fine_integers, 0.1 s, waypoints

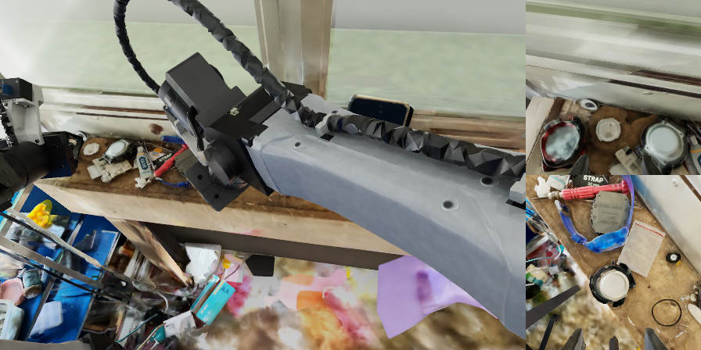R 292 161 92, 26 36 -89, 80 -59 0, 44. L 332 449 83, 76 15 -63, 21 -98 1, 38. Camera 64 22 536, 47 16 -87, 17 -98 -9
29181,16141,9195,-25594,-12907,-6058,4388,33234,44923,8324,-27506,-2927,-13114,3753

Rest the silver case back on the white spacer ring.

28615,15485,10058,-25622,-12921,-6010,4333,33254,44940,8401,-27499,-3002,-13069,3710
